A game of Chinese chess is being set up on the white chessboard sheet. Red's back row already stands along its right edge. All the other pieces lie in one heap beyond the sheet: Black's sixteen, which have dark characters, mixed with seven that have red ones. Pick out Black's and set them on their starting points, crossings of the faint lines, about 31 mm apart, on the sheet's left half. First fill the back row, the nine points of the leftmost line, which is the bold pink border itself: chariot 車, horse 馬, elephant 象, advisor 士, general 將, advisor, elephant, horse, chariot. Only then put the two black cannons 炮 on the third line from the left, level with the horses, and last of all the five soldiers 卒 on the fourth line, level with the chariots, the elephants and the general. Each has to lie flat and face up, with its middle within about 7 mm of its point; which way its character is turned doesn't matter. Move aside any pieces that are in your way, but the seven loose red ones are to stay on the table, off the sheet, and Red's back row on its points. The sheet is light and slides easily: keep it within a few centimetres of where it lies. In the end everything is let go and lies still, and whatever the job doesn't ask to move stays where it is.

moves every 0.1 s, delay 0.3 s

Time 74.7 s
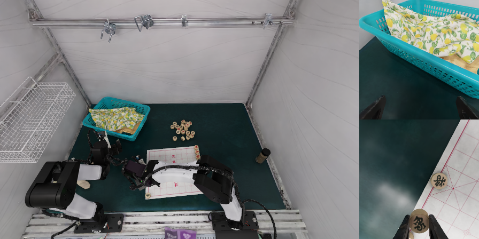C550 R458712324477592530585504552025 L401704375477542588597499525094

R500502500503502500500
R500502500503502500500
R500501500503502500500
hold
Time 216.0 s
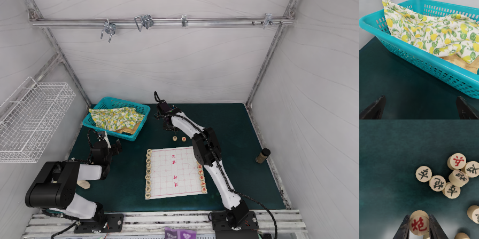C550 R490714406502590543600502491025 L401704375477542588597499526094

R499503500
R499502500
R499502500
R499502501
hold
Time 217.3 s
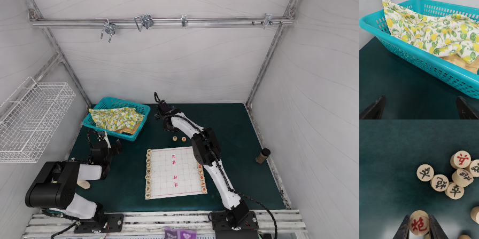C550 R490715406502591542600502492025 L401704375477542588597499526094

R502517497497500498500
R502514497497500498500
R501508498
R501504499
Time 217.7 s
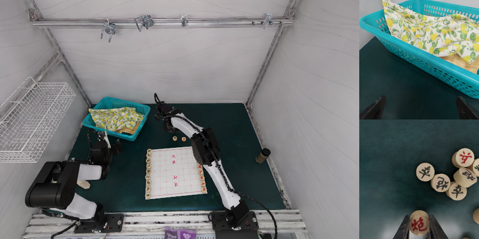C550 R490718406503591541600501492025 L401704375477542588597499526094

R501502499
R501502498
R501502498
R502503497
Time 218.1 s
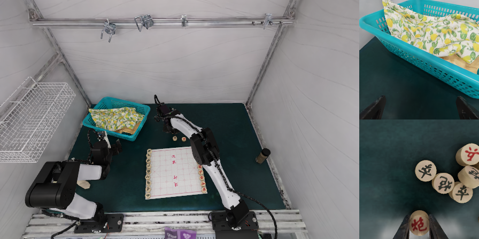C550 R490720406503592540600500492025 L401704375477542588597499526094

R502503497499500499516
R502502498499500499516
R501502498499500500511
R502502498
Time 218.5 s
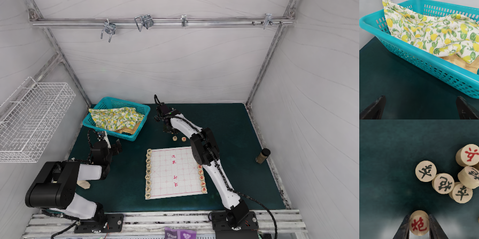C550 R490720406503592540600500492027 L401704375477542588597499526094

R501502498
R501502498
R500492500502500501500
R498481502504500502500
R496466505506500504500
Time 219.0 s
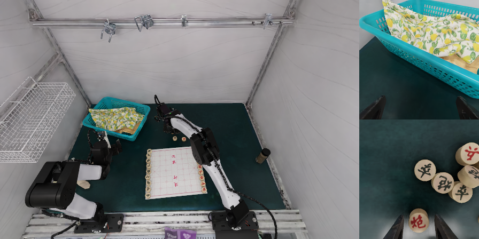C550 R490721405504592539600499492040 L401704375477542588597499526094

R494451509509500506500
R499445511509500506494
R504442512509501505494
R516449515509502504500
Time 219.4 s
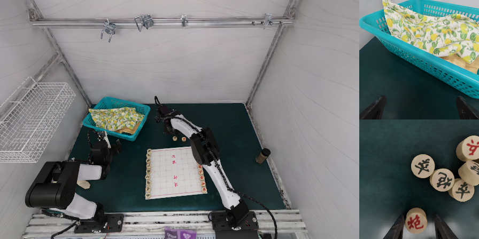C550 R491721405504593538600499492040 L401704375477542588597499526094

R523459515508503503500
R525467513507503503500
R520475513507502503500
R512479512508500503500
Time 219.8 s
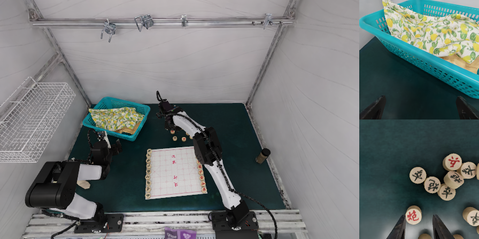C550 R494713407503591541600501491035 L401704375477542588597499526094

R506479511508499503500
R502477510509499504500
R499476510508500504500
R497477510508500504500
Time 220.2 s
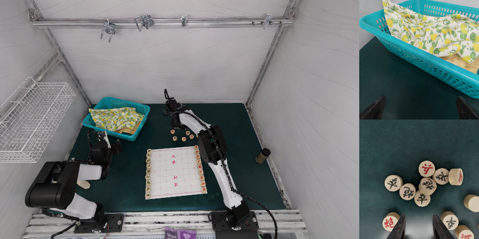C550 R503714409505591541599500488035 L401704375477542588597499526094

R495478510507500504500
R496481508506500503500
R496484507505500503500
R497484507505500503500
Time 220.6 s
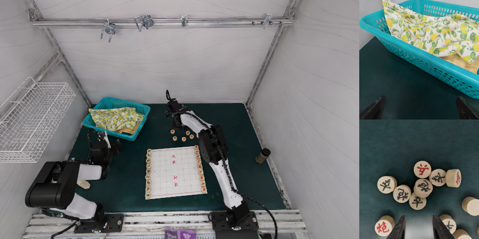C550 R504715409505591541599500488035 L401704375477542588597499526094

R496483507505500503500
R497483507505500503500
R496483506505500503500
R496483506505500503500
R497483506505500503500
R497484505505500502500
R498485504504500502500
R498486504503500502500
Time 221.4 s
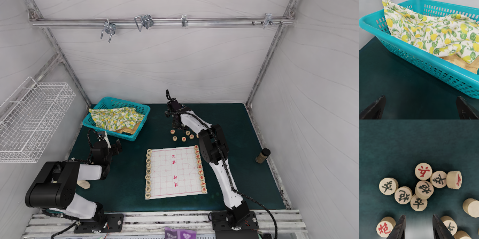C550 R504715410504590542599501488035 L401704375477542588597499526094

R499491503
R499497501
hold
hold
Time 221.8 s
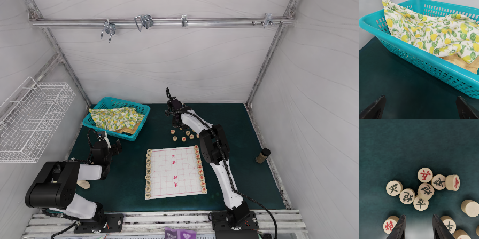C550 R503711411503589545599503488035 L401704375477542588597499526094

R500506500499500499500
R500512499
R501518498497500498500
R501524498496500497500
R502530496495500497500
R503534495494500496500
R503536494493500496500
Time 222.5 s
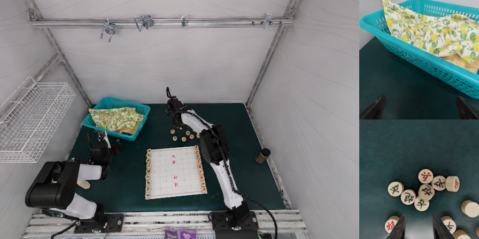C550 R503711411502589546599504488035 L401704375477542588597499526094

R503537494493500496500
R503533494494500496500
R503528495495500497500
R502526495495500497500
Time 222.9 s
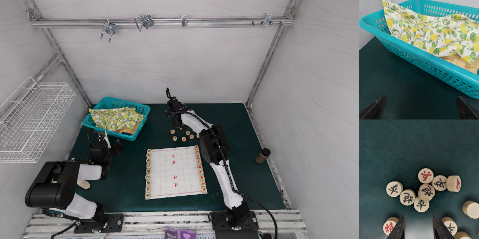C550 R503713411503589545599503488035 L401704375477542588597499526094

R502526495495500497500
R503525498495500497500
R503526500495500497500
R503522503496500497500
R504515504497500498500
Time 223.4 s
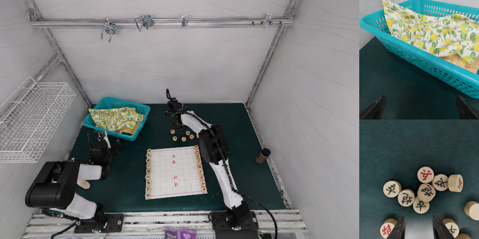C550 R503715411503590544599502488035 L401704375477542588597499526094

R504512504497500498500
R505513503496500498500
R504514500495499497500
R504515496494499497500
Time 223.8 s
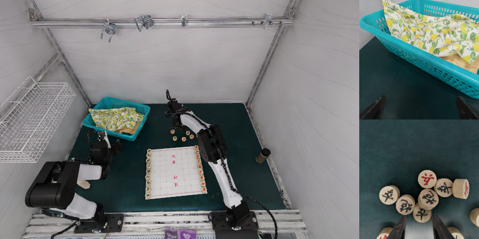C550 R503717413504590544599502488035 L401704375477542588597499526094

R504515493494499497500
R503515493495500497500
R503516493495500497500
R503516494495500498500
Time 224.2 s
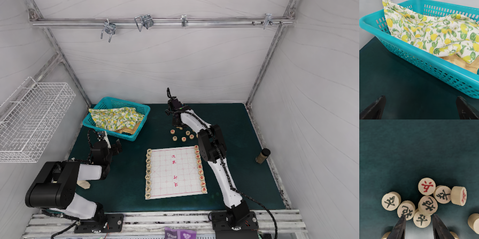C550 R503716415503589545599502488035 L401704375477542588597499526094

R503515494496500498500
R503515494496500498500
R503514495496500498500
R503512495496500498500
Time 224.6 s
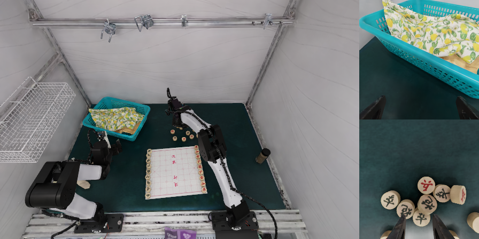C550 R503716415504590544599502488035 L401704375477542588597499526094

R502508496
R501504498
R501504498
R501504498
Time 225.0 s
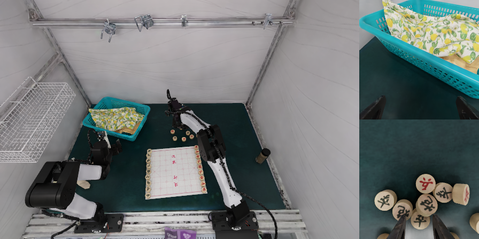C550 R504719414505591542599500488035 L401704375477542588597499526094

R501504498
R501504498
R501504498
R501504498
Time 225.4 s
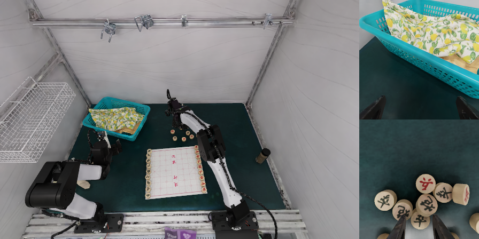C550 R504719414505591541599500488035 L401704375477542588597499526094

R501504498
R501504498
R501504498
R502507496
R503510495
R503510495
R503509495
R503509495
R503509495
R503509495498500499485
R503509495498500499485
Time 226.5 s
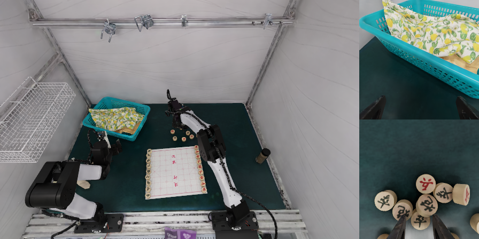C550 R504719414505591542599501488035 L401704375477542588597499526094

R504510494498500498492
R503510494
R502510493
R502509493
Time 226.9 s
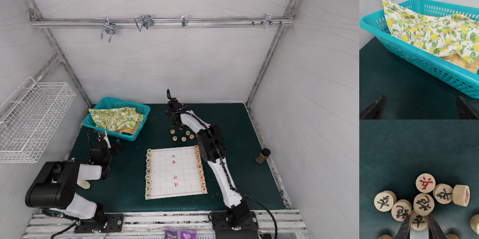C550 R504719415505590543599501488022 L401704375477542588597499526094

R502509493
R502500489499500500500
R502492485501500501500
R501476487503500502500
R499460491505500503500
R495453496506500504500
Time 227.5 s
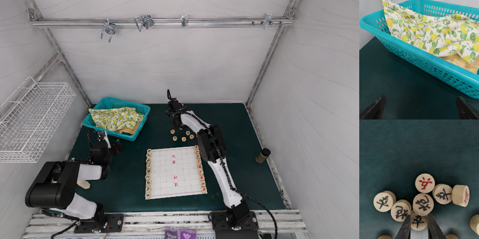C550 R504719414504590544599501488021 L401704375477542588597499526094

R492446498508500504500
R482444492509499505500
R471443486510499506500
R462449478510499506500
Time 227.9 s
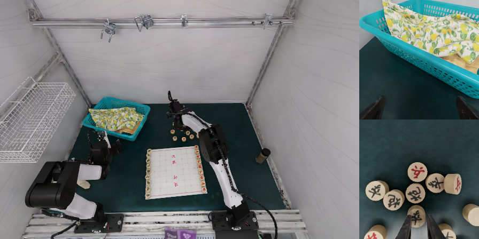C550 R506718410506591540599499488021 L401704375477542588597499526094

R460456474509499505500
R463462474508500505500
R467467476508501505500
R470469478509502505500
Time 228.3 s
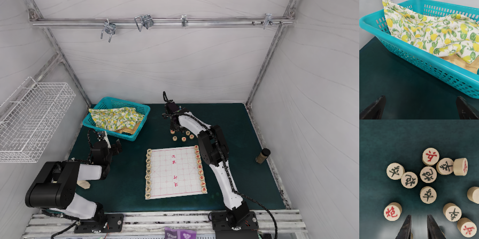C550 R499714403503591540600500491021 L401704375477542588597499526094

R473469482510503505500
R477466491511503506500
R480466497512503507500
R482466501512503508500
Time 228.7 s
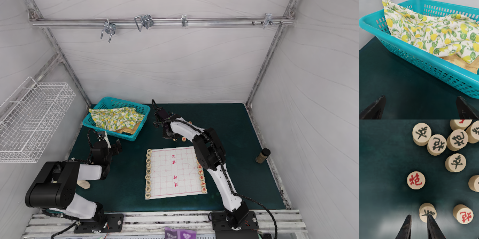C550 R489717390504593537600498495021 L401704375477542588597499526094

R483467502512503508500
R482466503512503508500
R483464506512502508500
R486464508512502507500
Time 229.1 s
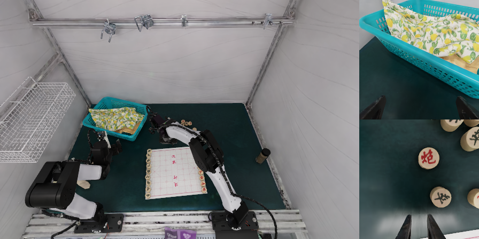C550 R486720385505593536600497494021 L401704375477542588597499526094

R489466510512502507500
R490469510511502506500
R490470510510502506500
R489471510510502506500
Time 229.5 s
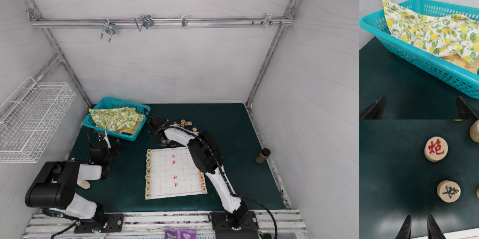C550 R484721383504593536600498495021 L401704375477542588597499526094

R489471510510502506500
R489471510510502506500
R489471510510502506500
R489471510510502506500
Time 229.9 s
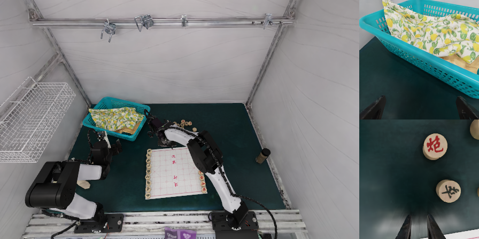C550 R484721383505593536600497494021 L401704375477542588597499526094

R489471510510501506500
R489471510510501505500
R491472509509501505500
R493474508507501505500
R496482507505501503500
R499493504
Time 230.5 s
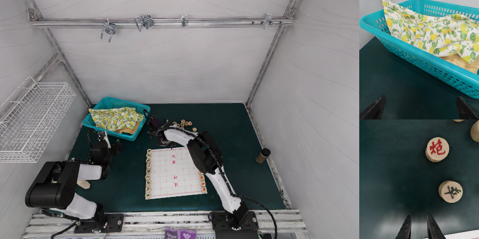C550 R483720384504592539600499494021 L401704375477542588597499526094

R501502501
R500504500
R500504500
R500503500
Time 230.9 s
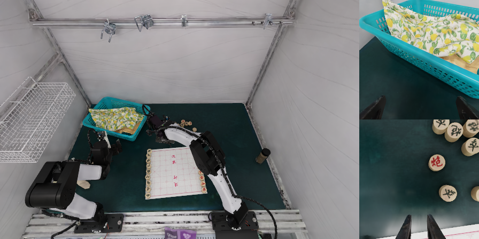C550 R481713386501589545600503493021 L401704375477542588597499526094

R500503500
R500503500
R500503500
R500504500
R501504499
R501505499
R501505498
R501505498
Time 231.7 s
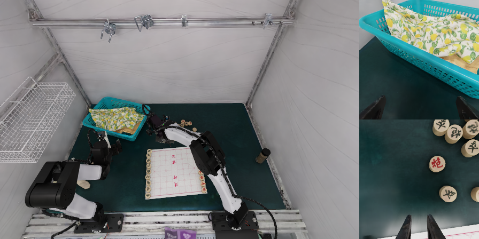C550 R481713386500589545600503493021 L401704375477542588597499526094

R501505498
R501504499
R501502499
hold
hold
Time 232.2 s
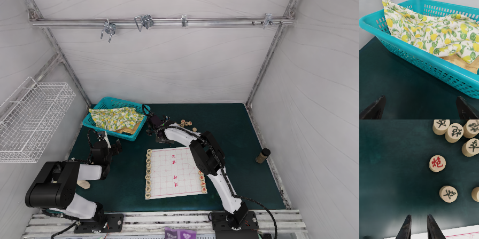C550 R481714386501589545600503493021 L401704375477542588597499526094

hold
R499490501502500502500
R498481502503500503500
R500475506504498504500
R501470510504497504500
R503469516505489504500
R505468522505481504500
R507470526506476504512
